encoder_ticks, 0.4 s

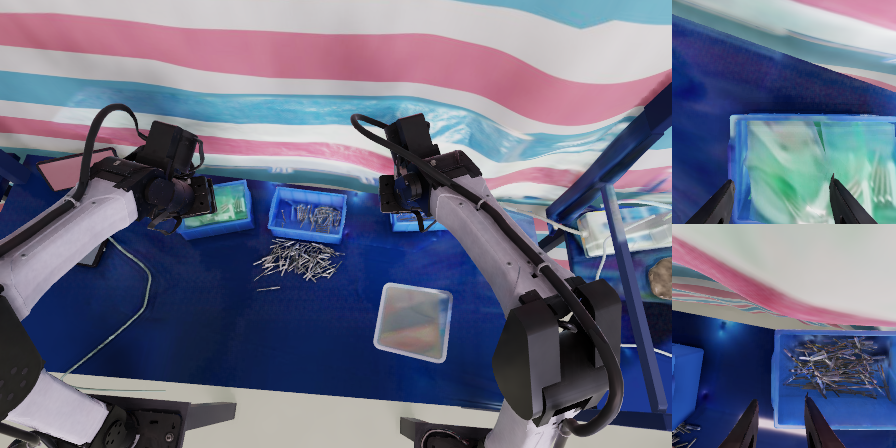R joints 22 116 94 -47 6 13, 441 -147 89, 36 5 -93, 14 -99 0, 31. L joints -13 105 76 -43 -10 -26, 404 251 79, 36 10 -93, 27 -96 0, 64. Camera 88 -52 763, 40 3 -92, 8 -100 0
2302,3367,3114,1508,2116,2200,31,1903,3238,2913,1562,1936,1751,64

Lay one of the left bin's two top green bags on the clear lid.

2304,3418,3092,1564,2117,2206,30,1902,3267,2879,1622,1929,1749,64
